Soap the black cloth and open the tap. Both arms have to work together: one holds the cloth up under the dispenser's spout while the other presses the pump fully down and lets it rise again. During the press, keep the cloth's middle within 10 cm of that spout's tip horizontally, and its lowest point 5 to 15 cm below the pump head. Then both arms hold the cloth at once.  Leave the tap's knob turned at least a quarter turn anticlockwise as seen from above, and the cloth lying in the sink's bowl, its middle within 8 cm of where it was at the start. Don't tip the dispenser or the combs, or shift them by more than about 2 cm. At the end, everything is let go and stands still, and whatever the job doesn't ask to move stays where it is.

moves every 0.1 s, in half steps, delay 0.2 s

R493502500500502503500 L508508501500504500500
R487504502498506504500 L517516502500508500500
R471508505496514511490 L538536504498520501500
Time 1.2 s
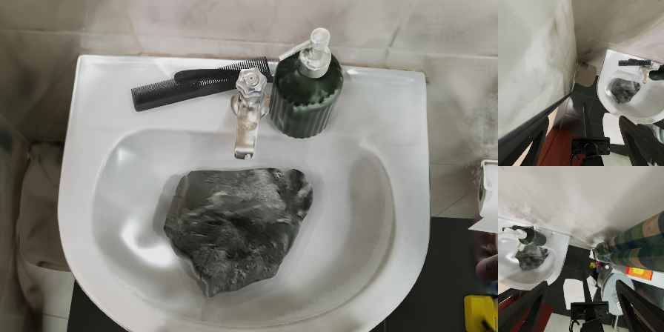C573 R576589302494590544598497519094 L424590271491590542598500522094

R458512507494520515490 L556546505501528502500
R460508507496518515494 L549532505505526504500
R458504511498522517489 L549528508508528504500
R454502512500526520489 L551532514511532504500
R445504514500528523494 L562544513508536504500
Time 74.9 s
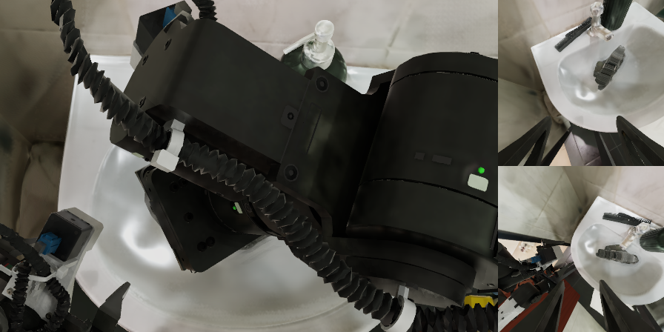C573 R487603277452586517578533553049 L459644268530574560586506450087

R528556564531492464500 L506518468486504495500
R533560570535490461500 L509516476488504497500
R538560574536488458500 L507516480489504498500
R540560575537486457500 L506516481489504498500
R538562574538486454500 L506516481489504498500
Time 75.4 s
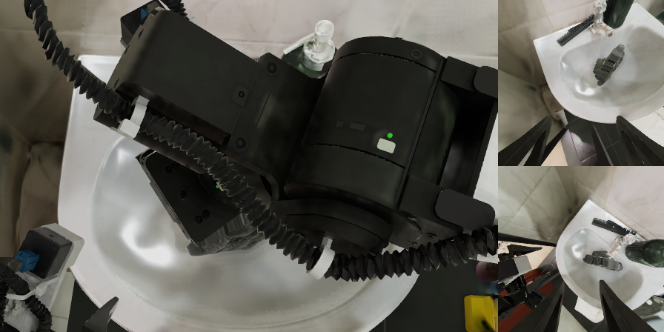C573 R488612286463589526577515561049 L457644265530575559588503452087

R534570572535486453500 L505514484490502497500
R529576568531484451500 L504510489493502498500
R521582564524482452500 L502508493
R513582560521482454500 L500504497
R511550544515486466500
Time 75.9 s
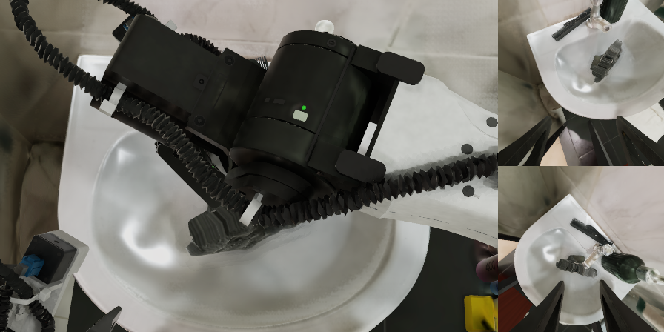C573 R492627299484591538569482570049 L458645262532577556587500450087

R515546539512486466500
R517542535511486464500
R520538533510488467500
R531546527507490462500
R535542526503490465500
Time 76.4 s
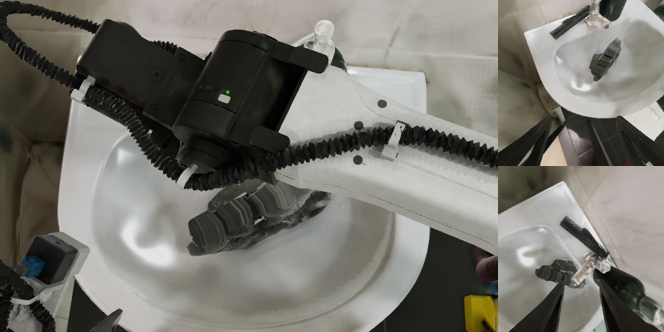C573 R489638307493590543558469576049 L458646262532577555587500450087

R532532529503492468500
R534524522504494472500
R536520518502496473500
R537518512502496473500
R534516515502496476500
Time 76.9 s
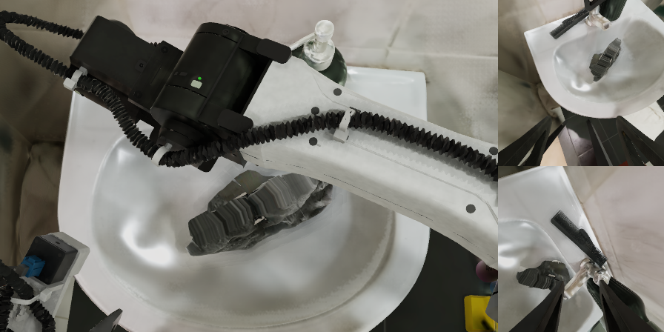C573 R490644312500590543549462578049 L458646262532577555587499450087

R535518516502496476500
R534516512500498477500
R531514511501498479500
R532514509501498479500
R532514506501500479500
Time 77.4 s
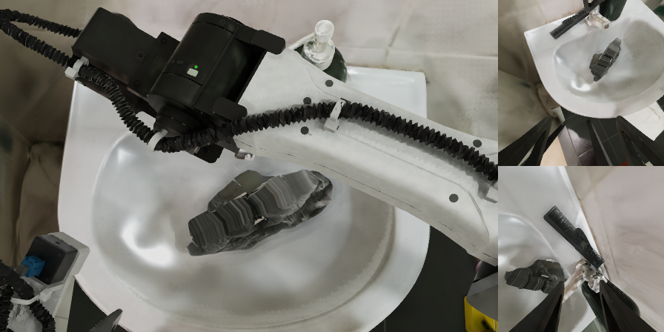C573 R491645315503590544545460580049 L458646262532577555587499450087

R531512504501500482500
R531510501501502484500
R532508499501502484500
R532508499501502484500
R532508499501502484500
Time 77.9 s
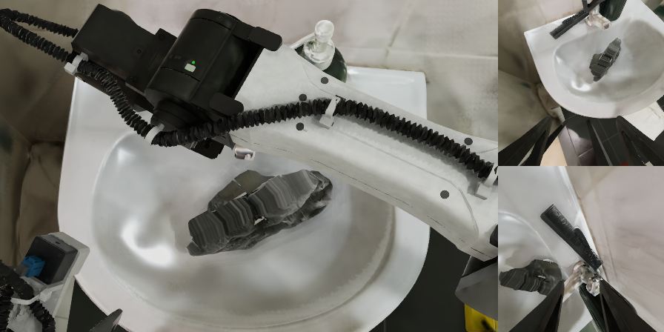C573 R491646316504590544543459580049 L458646262532577555587499450087

R529508498499502486500
R523506497499502488500
R513502498500502493500
R504502499
hold
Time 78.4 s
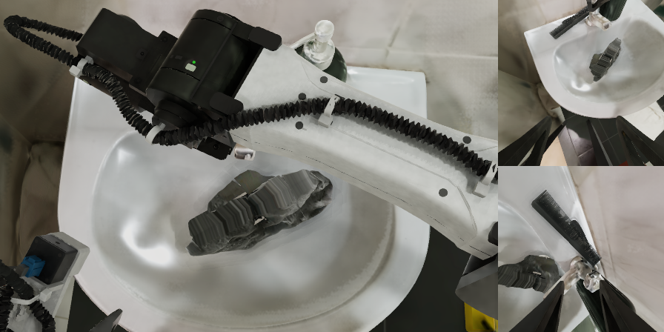C573 R495647316510589544541456580049 L458646262532577555587499450087

R496502501
R493500500
R493498500
R493498500
R494498499
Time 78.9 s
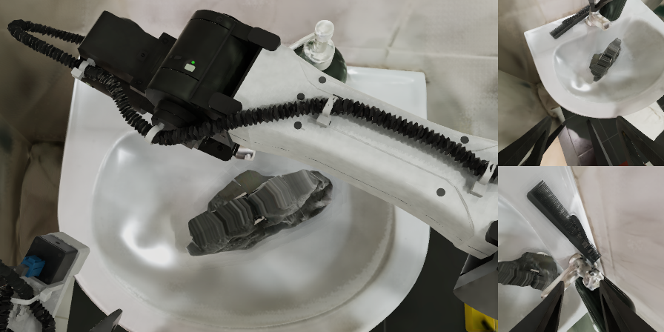C573 R495647315512589544540455580049 L458646262532577555587499450087

hold
hold
hold
hold
R504504505
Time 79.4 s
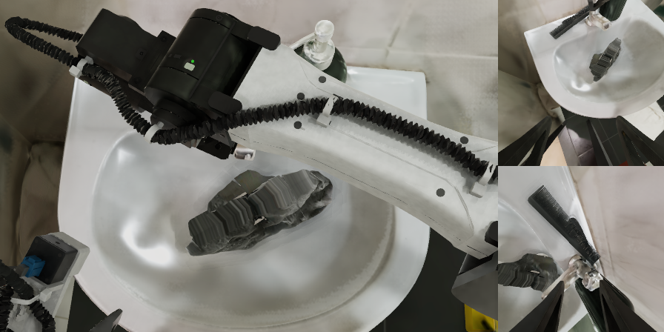C573 R495647316511589544540455580049 L458646262532577555587499450087

R508506511497502500500
R516510521494504499500
R522514529492504499500
R523514527490504497500
R522514516489502498500
R518512504489498498500
R516514495489498498500
R514510495489496498500
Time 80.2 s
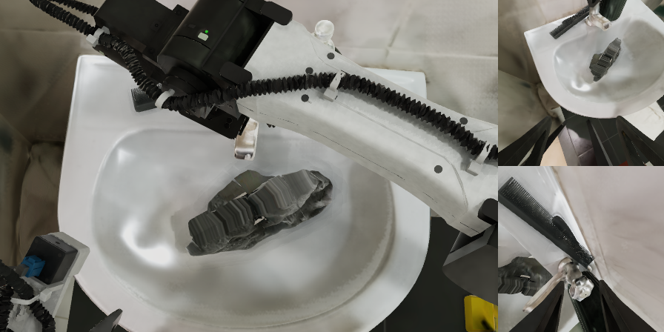C573 R498649321514590542544457579049 L458646262532577555587499450087

R510500500492498503500
R511496502494498505500
R512496499494498505500
R507488500495498506500
R507488500492500506500
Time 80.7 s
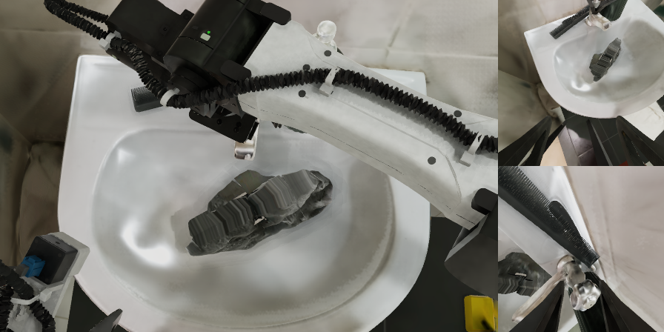C573 R501653321517591538543458580048 L458646262532577555587499450087

R507488500494500505500
R507488500494500505500
R506488498494498505460
R506488498494498505460
R506488498495498504460
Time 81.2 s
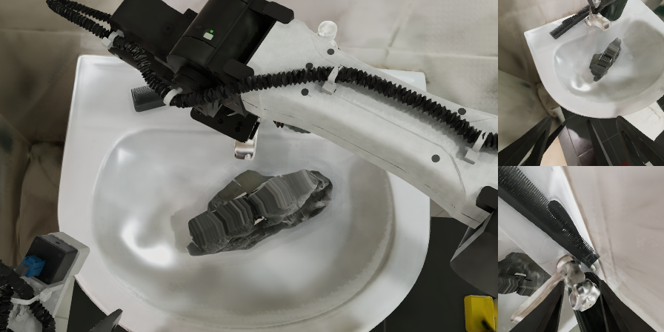C573 R501653321516591538543459580045 L458646262532577555587499450087

R506488498497500502460
R506490498498500501460
R506490498
R506490498
R506490498
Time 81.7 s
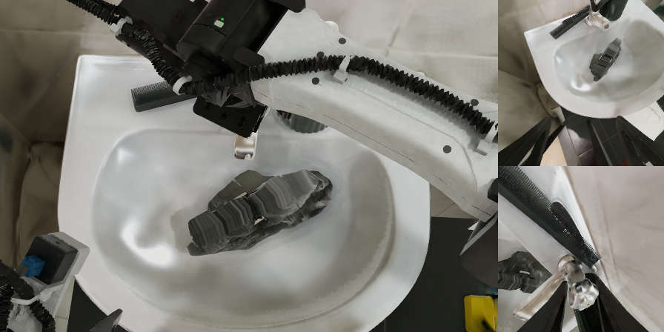C573 R501653321513593534544464582040 L458646262532577555587499450087

R506492498
R506492498
R506492498
R506492498
R506492498
R506492498502494493490
R506492498502486489490
R504492499501472484490
R504492499499458478490
R504492499498448474490
R506494498497442470490
R507494500497438467490
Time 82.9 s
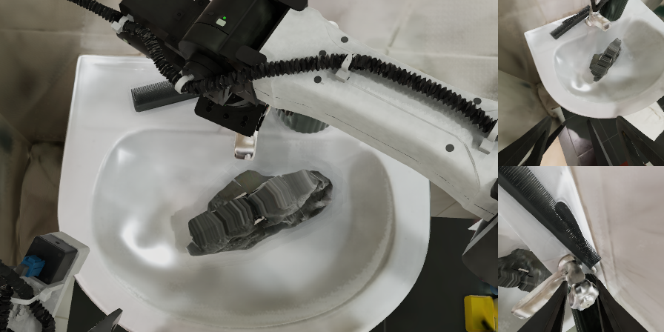C573 R501653321511593534537464586039 L458646262532577555587500450087

R510496500497436467490
R513496500498438464490
R514496499498440464464
R516498501499440463465
R517498502501436459465
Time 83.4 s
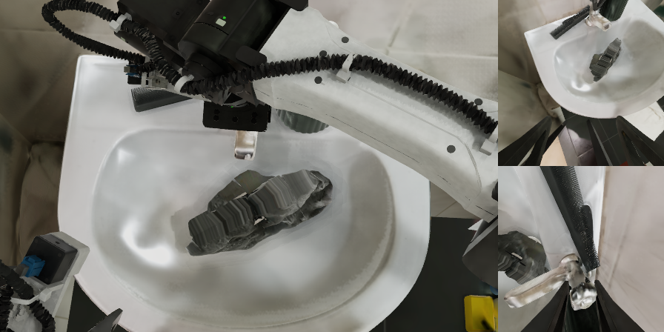C573 R499652321509594534504466594035 L458646262532577555587500450087

R520498503502434456466
R522498506505436454490
R525498506505436454490
R526498508507440452490
R527498509508438451490
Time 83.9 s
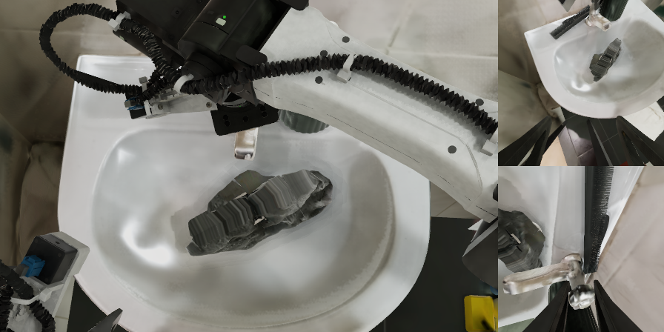C573 R499652320508594533475470592033 L458646262532577555587500450087

R524498509507438452490
R522498509505440454490
R523498510503440458490
R521498511501440459490
R520498513500440460490
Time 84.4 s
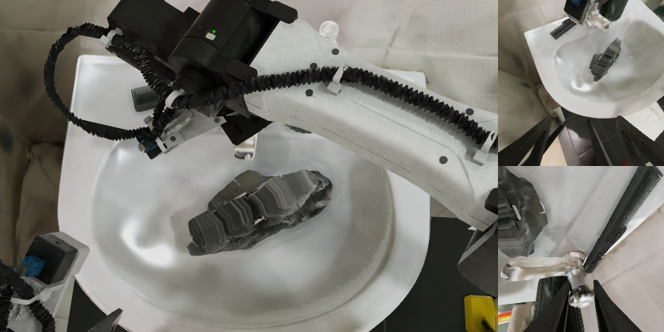C573 R499652319512592538442476578033 L458646262532577555587500450087

R518498514500440460490
R518496514498440461490
R516496515500440460490
R515496516501442462490
R513496518501440462490
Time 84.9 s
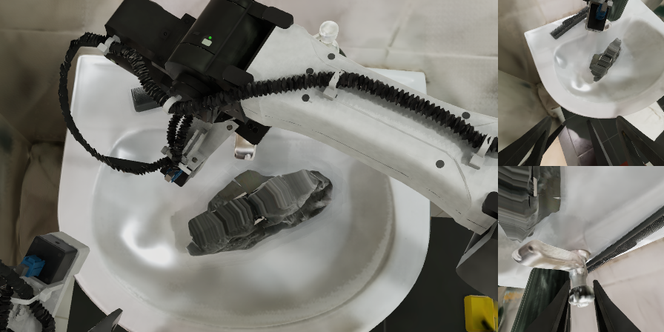C573 R500653318514591539419488557032 L458646262532577555587500450087

R513496518501438462490
R512496519502444463490
R509496518503450468490
R509496518505462474490
R507496520506470478490
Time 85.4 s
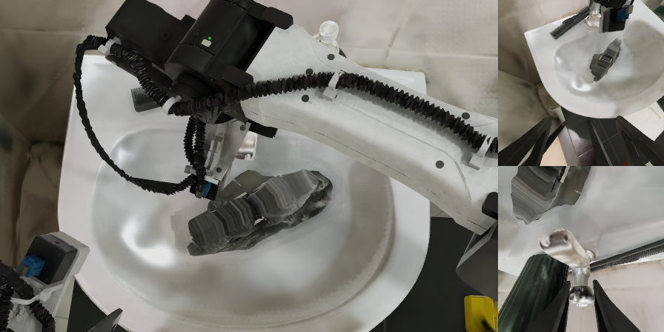C573 R501653318515591539406501534031 L458646262532577555587500450087

R507496520508478481490
R506496521508482484490
R506496521509484486490
R506494521509484486490
R504496519510488487490
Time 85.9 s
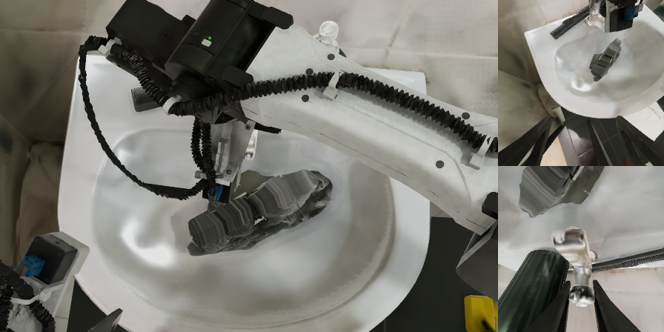C573 R501653318516591539403506525031 L458646262532577555587500450087

R504496519510490490490
R504496519511494492490
R504496519511496494490
R504496519511498494490
R504496519511498494490
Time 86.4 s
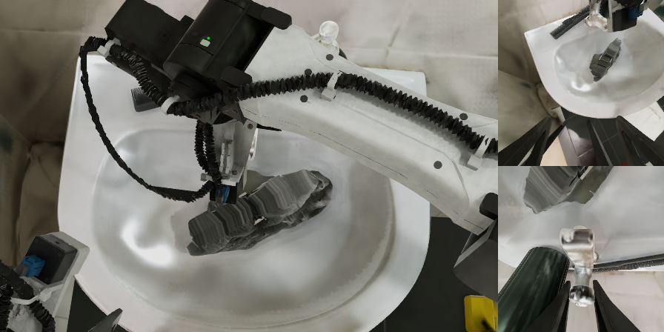C573 R501652318516591539402509520031 L458646262532577555587500450087

R502496516509498496514
R502496513509500496511
R500496507508500497509
R492510486496504505500
R487514467491508512500
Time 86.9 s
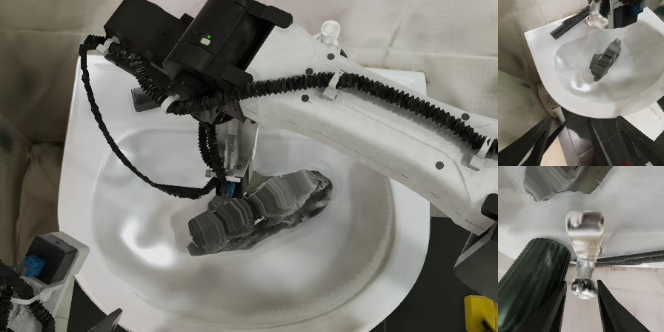C573 R503650321519587545402513517041 L458646262532577555587500450087

R484510452492512516500
R479504446495520524505
R477494443497528530505
R473492451498538537500
R466492465500546543500
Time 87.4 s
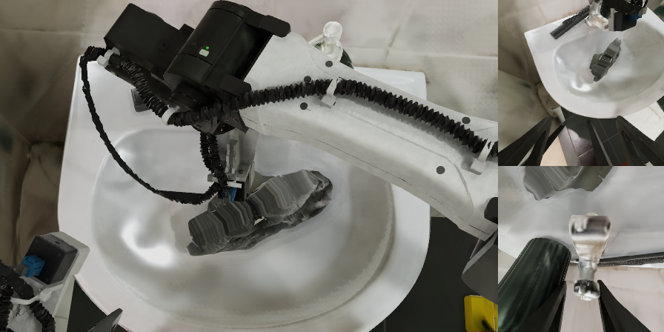C573 R503651319520586546403513519044 L458646262532577555587500450087

R465492477501552547500
R463492481502556549500
R460492483501558552500
R458492487501558552500
R462500486500558550500
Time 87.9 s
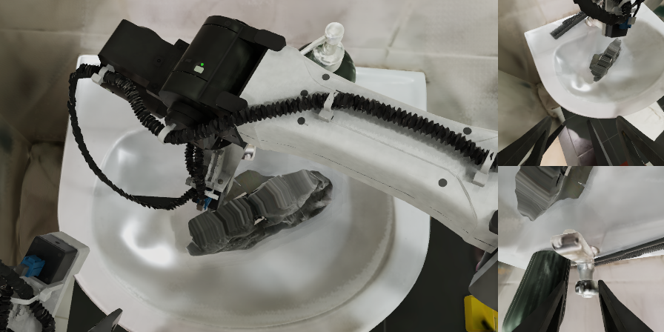C573 R501649317519586547410496543045 L458646262532577555587500450087

R465508487498558547500
R469518486494558545500
R470522487494560545500
R475538487491560542500
R478552487490560540500
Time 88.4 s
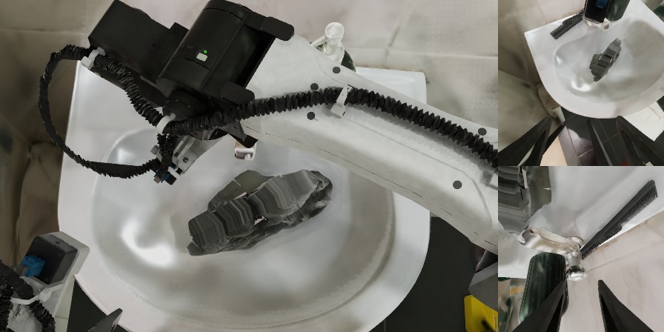C573 R498643319514586550428474564045 L458646262532577555587500450087

R479554489487560540500
R477550493489560541500
R485546496487554540500
R493548498485548534500
R498550494482536526500
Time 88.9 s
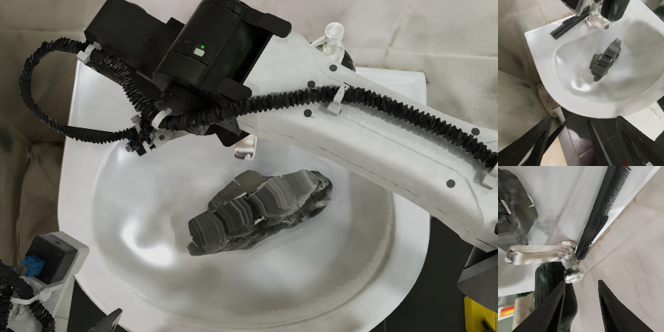C573 R498644320515586549453463580045 L458646262532577555587500450087

R497548492483526523500
R498550491480520520500
R502548493480518517500
R493532498484516522500
R482524493487514525500
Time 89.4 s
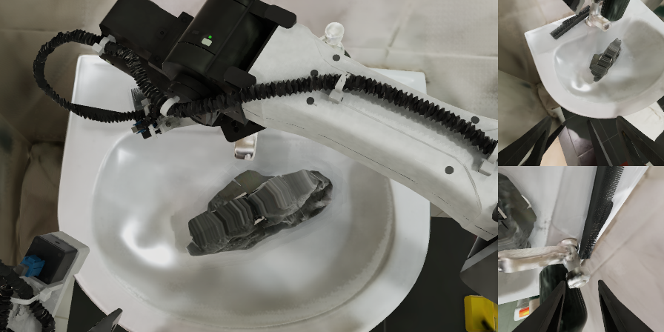C573 R502648321519587545461465585045 L458646262532577555587500450087

R478524487487512525500
R470516487489510528500
R467510490490510530500
R467504490492510529460
R466496491493510530460
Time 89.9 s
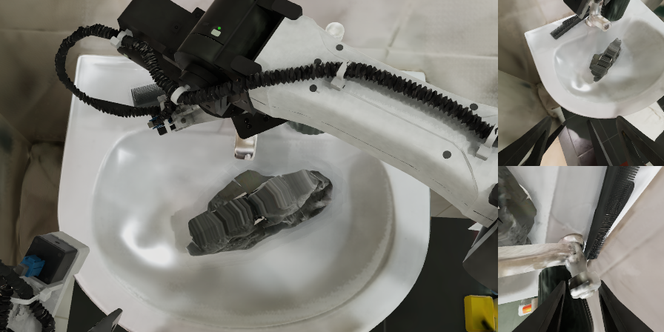C573 R506652322523588542462469587045 L458646262532577555587500450087

R471496485491510527469
R470498483489510528469
R471498485489510526469
R472496486489496518490
R472496486489480508490
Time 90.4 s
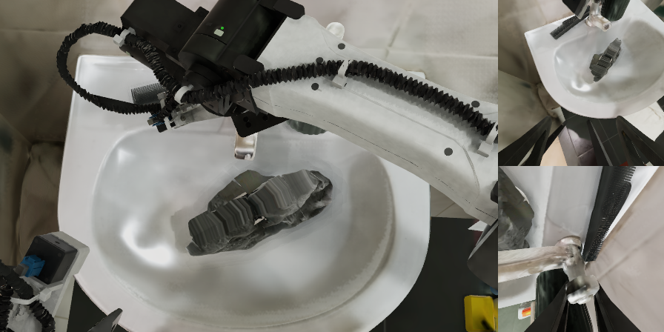C573 R505652322520589542464467587032 L458646262532577555587500450087

R474496485486456495490
R475496487484434485490
R474496485482416476490
R475496484481408472490
R476496485482414473490
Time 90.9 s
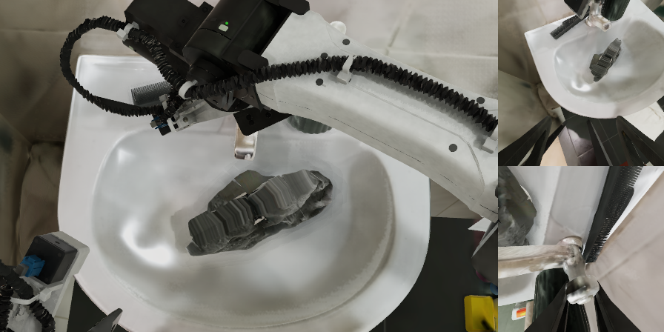C573 R505652323519589541452472583031 L458646262532577555587500450087

R480496483483422475490
R481494482487438482490
R483494480490454487490
R484494479491464492490
R484494479492470493490
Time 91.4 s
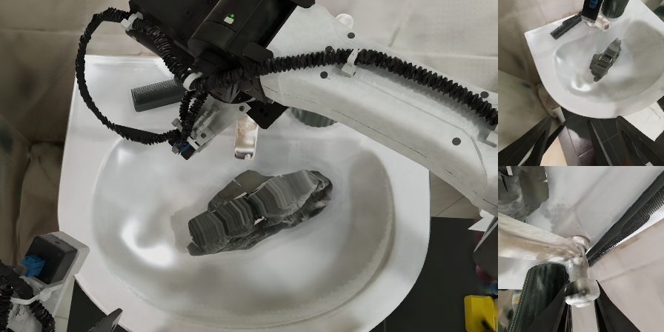C573 R504653324516590541427483567031 L458646262532577555587500450087

R485494476492474493490
R485492476492476493490
R486494478494480495490
R486492478494482495490
R486492478495484496490
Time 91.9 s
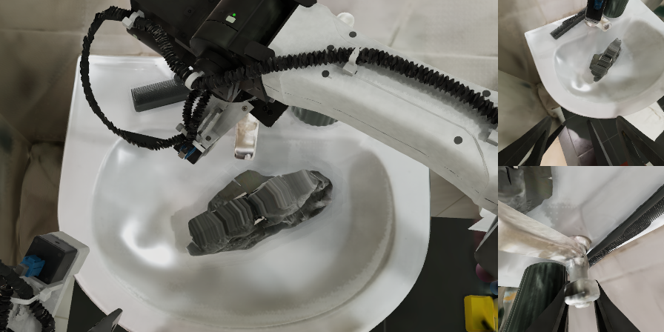C573 R504653324515590541424484563031 L458646262532577555587500450087

R486492478495484496490
R486494478495484496514
R487492477495486496514
R487492477495486496513
R497496490
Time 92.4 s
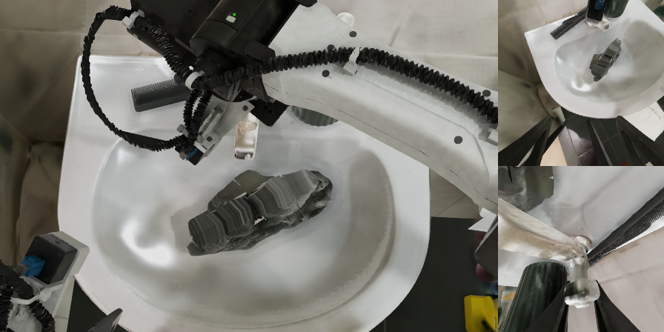C573 R504652323514590540421485560037 L458646262532577555587500450087

R508502507
R512506513500506500500
R511506512500508500500
R510508510500508500500
R498504494504512505500
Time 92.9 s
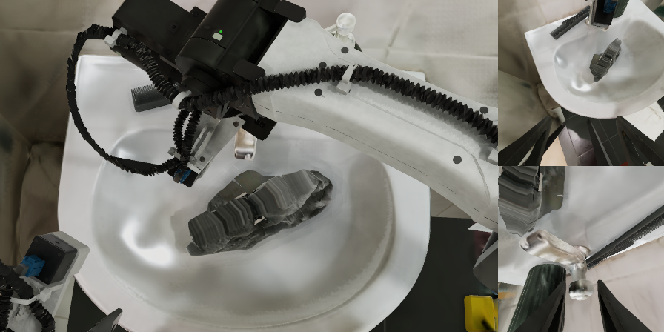C573 R500651319511591539417487554044 L458646262532577555587500450087

R486500478506514508500
R476496465510520513500
R469490456512526519500
R471490459512534526500
R477488470514540532500
